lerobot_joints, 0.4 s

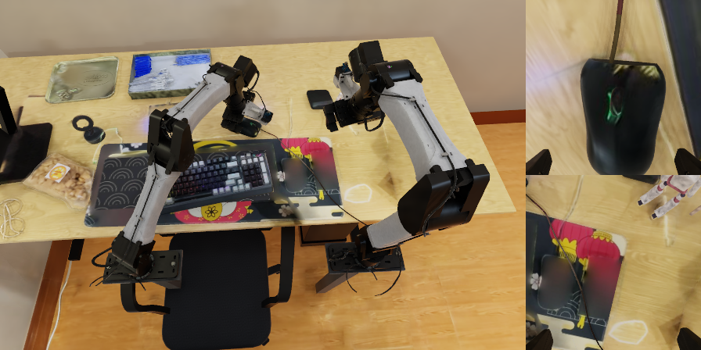R joints 9 84 84 -71 0 -5, 317 -259 222, 32 6 -94, 24 -97 2, 94. L joints -31 149 140 -69 -1 82, 472 30 46, 19 -8 -98, -90 39 -21, 95. Camera -165 -25 862, 46 -1 -89, -4 -100 -1
{"right_j1.pos": 8.9, "right_j2.pos": 84.5, "right_j3.pos": 84.4, "right_j4.pos": -70.7, "right_j5.pos": -0.1, "right_j6.pos": -5.3, "right_grip.pos": 99, "left_j1.pos": -31.0, "left_j2.pos": 149.2, "left_j3.pos": 140.4, "left_j4.pos": -69.1, "left_j5.pos": -1.5, "left_j6.pos": 82.1, "left_grip.pos": 100}

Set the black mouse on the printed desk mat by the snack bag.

{"right_j1.pos": 8.9, "right_j2.pos": 84.5, "right_j3.pos": 84.4, "right_j4.pos": -70.7, "right_j5.pos": -0.1, "right_j6.pos": -5.3, "right_grip.pos": 100, "left_j1.pos": -31.0, "left_j2.pos": 151.2, "left_j3.pos": 139.7, "left_j4.pos": -67.2, "left_j5.pos": -1.6, "left_j6.pos": 82.7, "left_grip.pos": 100}
